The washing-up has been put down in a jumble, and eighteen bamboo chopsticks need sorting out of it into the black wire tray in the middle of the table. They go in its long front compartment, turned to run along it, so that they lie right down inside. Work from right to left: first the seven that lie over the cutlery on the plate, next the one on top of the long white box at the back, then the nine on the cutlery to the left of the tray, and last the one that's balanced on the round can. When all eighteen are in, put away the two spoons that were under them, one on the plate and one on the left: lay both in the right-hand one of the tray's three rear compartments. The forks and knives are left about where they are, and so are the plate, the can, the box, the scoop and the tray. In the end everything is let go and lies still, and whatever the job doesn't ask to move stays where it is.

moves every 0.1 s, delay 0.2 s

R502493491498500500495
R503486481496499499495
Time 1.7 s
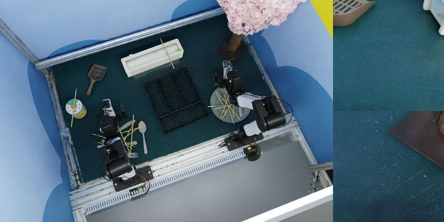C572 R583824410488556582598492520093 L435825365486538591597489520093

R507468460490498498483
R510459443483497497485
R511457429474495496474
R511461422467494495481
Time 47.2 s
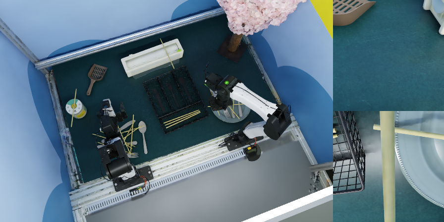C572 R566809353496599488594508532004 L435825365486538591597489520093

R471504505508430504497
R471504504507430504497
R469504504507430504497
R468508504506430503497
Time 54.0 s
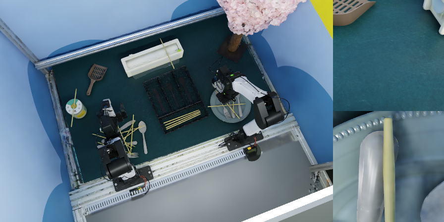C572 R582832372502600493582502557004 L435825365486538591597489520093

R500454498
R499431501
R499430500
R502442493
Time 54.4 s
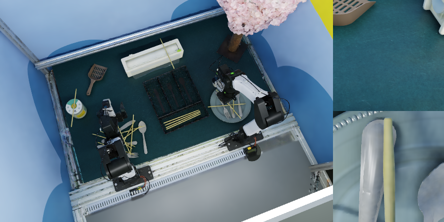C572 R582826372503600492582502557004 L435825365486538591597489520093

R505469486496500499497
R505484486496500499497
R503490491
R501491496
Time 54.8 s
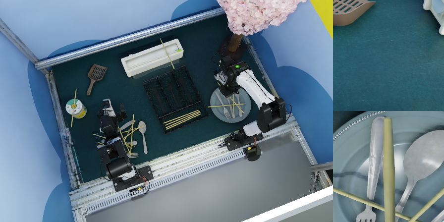C572 R582811373502600493582502557004 L435825365486538591597489520093

R499491498
R499491499
R499492500
R498494501
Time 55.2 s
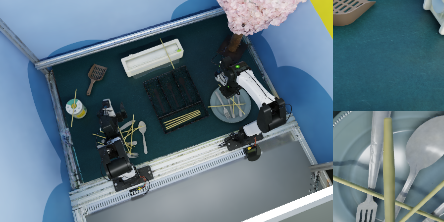C572 R583811371503600491582502557004 L435825365486538591597489520093

R498497501
hold
hold
hold
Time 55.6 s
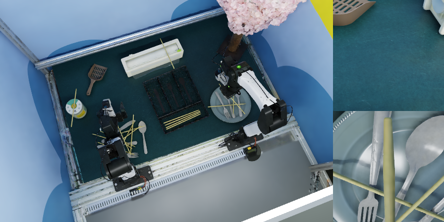C572 R583809371502600493582502557004 L435825365486538591597489520093

R489500497500495500497
R478501493500490501497
R453502483500475502497
R434505476500462502497
R422507473500450503497
R418509474500444503497
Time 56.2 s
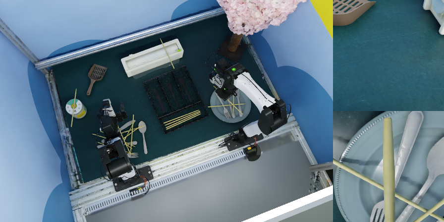C572 R574808367502600494572503569004 L435825365486538591597489520093

R418509475501441503497
R417509474502438504497
R418511474502441504497
R420513474502444503497
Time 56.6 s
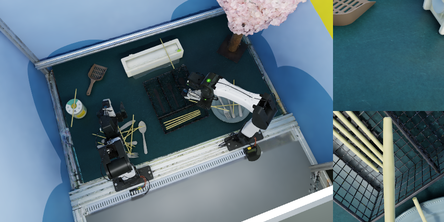C572 R548809356503600495522504598004 L435825365486538591597489520093

R436529479502459501497
R453543483502471500497
R477556491501484499497
R489562497501491500497
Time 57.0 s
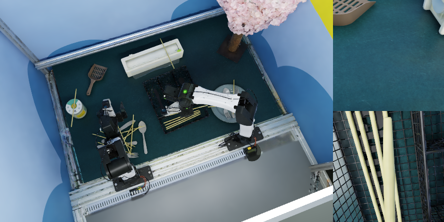C572 R525813347501600497471503596004 L435825365486538591597489520093

R497556500501495500497
R496546500501496500497
R493529501502497501497
R495519501502497501497
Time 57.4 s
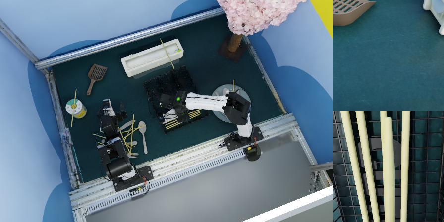C572 R523827345503600497463504593004 L435825365486538591597489520093

R499515500
R503515499501498498497
R504514498501498497497
R505514498500498497497
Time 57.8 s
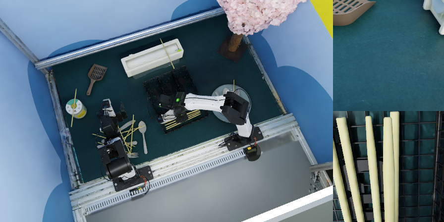C572 R520831346499600498462502593004 L435825365486538591597489520093

R504512498500498497497
R503508498500498498497
R501504499
hold
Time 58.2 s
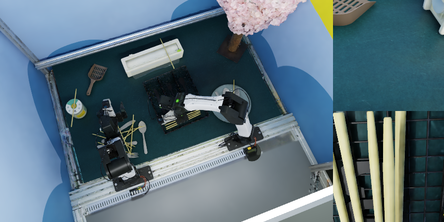C572 R521834346501600498462502592004 L435825365486538591597489520093

hold
hold
hold
R501500499500500499514
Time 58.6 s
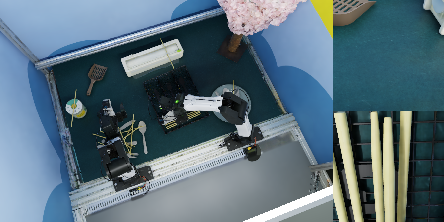C572 R521834346501600498460502592004 L435825365486538591597489520093

R501500499500500499512
R501500500500500499509
hold
hold
hold
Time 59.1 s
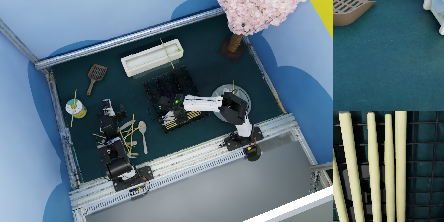C572 R521834346502600499460502592015 L435825365486538591597489520093

R500490500
R500481500
R501458502500507501500
R501438504500513502500
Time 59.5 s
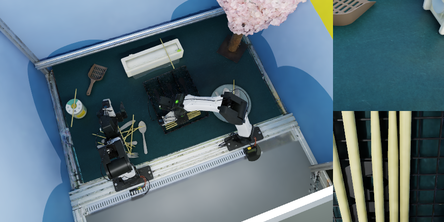C572 R522834345503600498460503592015 L435825365486538591597489520093

R517433512501524503500
R534436520501533503500
R558456531500545501500
R570474539499554500500
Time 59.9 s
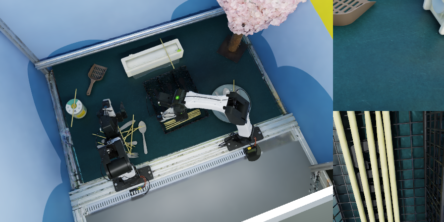C572 R521823346503600498467503594015 L435825365486538591597489520093

R576488539498560499500
R572492538498562500500
R566491537500563502500
R564491537501563502500
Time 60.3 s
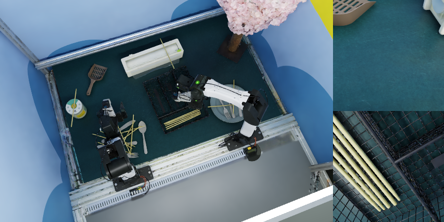C572 R543813360503600497523503597015 L435825365486538591597489520093

R565491537501563502500
R565492538501562502500
R567492538501559502500
R568492537502556502500
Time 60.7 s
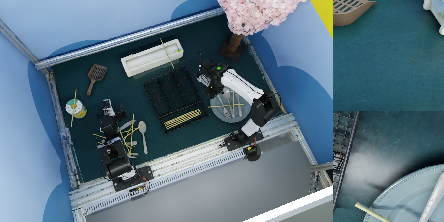C572 R565812375501600496578502563015 L435825365486538591597489520093

R561500535502547502500
R554508535503540502500
R536524529503525502500
R523536525504514502500
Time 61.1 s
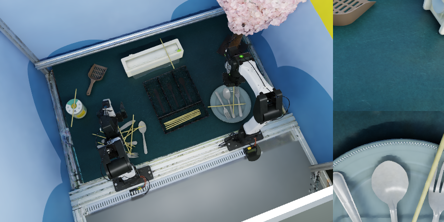C572 R589813387500600495599501510015 L435825365486538591597489520093

R510538517505506502500
R503535513505503502500
R500519513506502502500
R500507514506502502500
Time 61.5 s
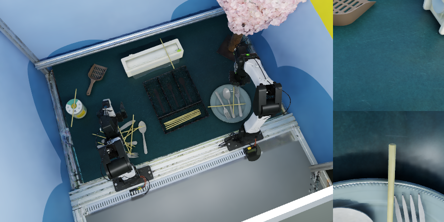C572 R597824392499600493600500494015 L435825365486538591597489520093

R500500512506502502500
R501499508504502502500
R501500506503502502500
R501499505503502502500
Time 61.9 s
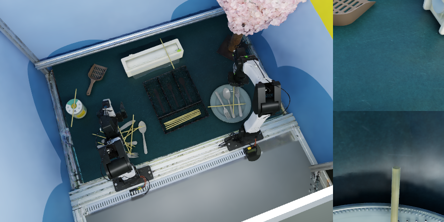C572 R596827394499600495600501494015 L435825365486538591597489520093

R501499504
hold
hold
hold
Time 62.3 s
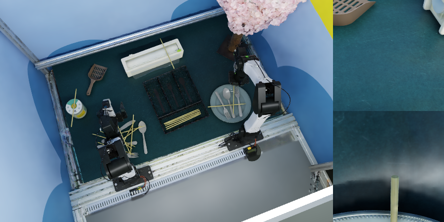C572 R597827395497600497600502493015 L435825365486538591597489520093

hold
hold
R501503500
R501508501500500500500
R501512501
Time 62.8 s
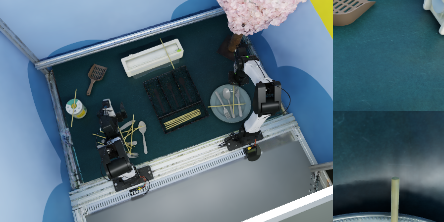C572 R597828395497600497600503493015 L435825365486538591597489520093

R500513502
R500514502
R500514501
R500511501
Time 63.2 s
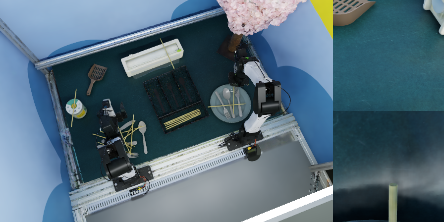C572 R597830395497600498600503493015 L435825365486538591597489520093

R500509501
R500507501498500500484
R500506500498500500484
R500506499
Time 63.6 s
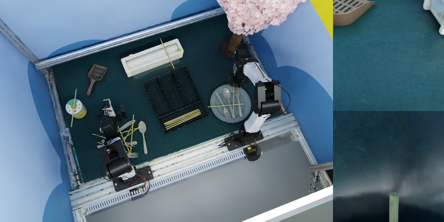C572 R597831395497600499600503493015 L435825365486538591597489520093

R500506499
R500505499
R500505499
R500494499
R500484499
R500458499
R500434500
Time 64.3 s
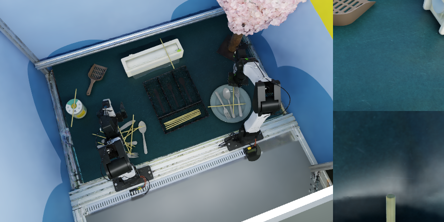C572 R597832395496600499600503492003 L435825365486538591597489520093

R500432499
R501440493
R502463486497500500498
R502480486496500500498
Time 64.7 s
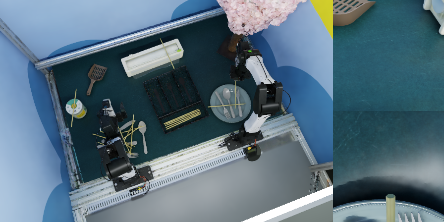C572 R597817399496600500600504492003 L435825365486538591597489520093

R501488489
R500489494
R500489498
R500489499
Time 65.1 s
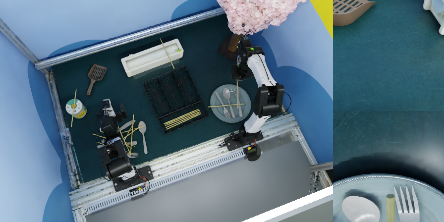C572 R597812396497600496600503492003 L435825365486538591597489520093

R500489500
R500491501
R500494501
hold
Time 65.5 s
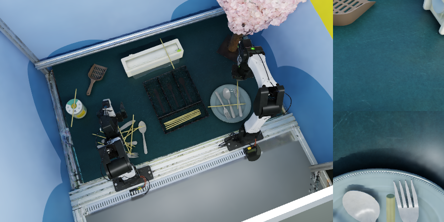C572 R597810395496600496600503492003 L435825365486538591597489520093

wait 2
R491501495500496500498
R483501490500492500498
R462502477500480500498
R445505464500469500498
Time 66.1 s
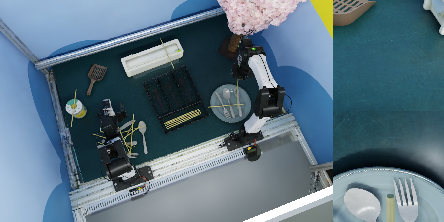C572 R597809395496600497600504493003 L435825365486538591597489520093

R434507456499458499498
R433508455500452500498
R434508457501448500498
R435509457501445499498
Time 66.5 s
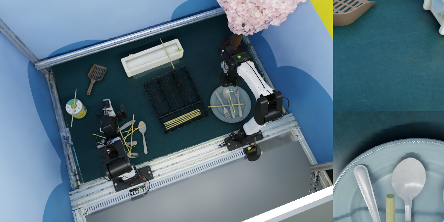C572 R578808384497600497596504528003 L435825365486538591597489520093

R435509459501443499498
R436509461501442499498
R434509463501442499498
R432509464502442500498
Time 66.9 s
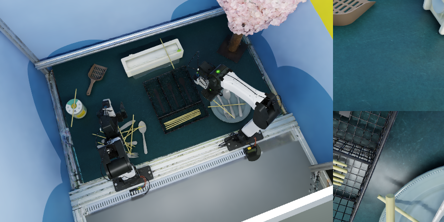C572 R556809367498600496563504577003 L435825365486538591597489520093

R430509463502444500498
R430509462502445499498
R433513463502451499498
R438518463502456498498
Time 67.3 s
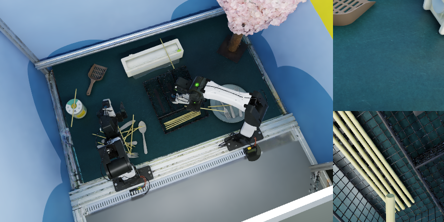C572 R537809354499600496514504599003 L435825365486538591597489520093

R457533470501470496498
R471546478501481496498
R488557489501491496498
R496561496501496498498
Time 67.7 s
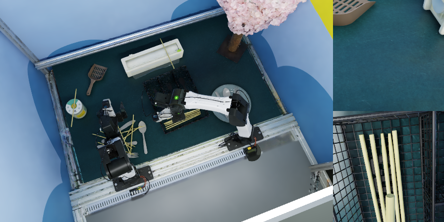C572 R515814341499600497466502594003 L435825365486538591597489520093

R499555498501498498498
R497545499
R494530499
R497521499
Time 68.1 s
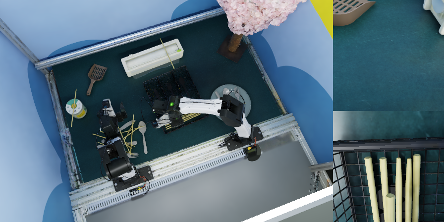C572 R515827339502600497462504592002 L435825365486538591597489520093

R500517498
R503517498501499497498
R504517497501499496498
R505517497501499496498
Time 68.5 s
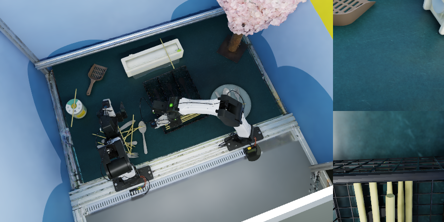C572 R512830340498600497461502592002 L435825365486538591597489520093

R505515497500499496498
R504510497
R501503499
hold
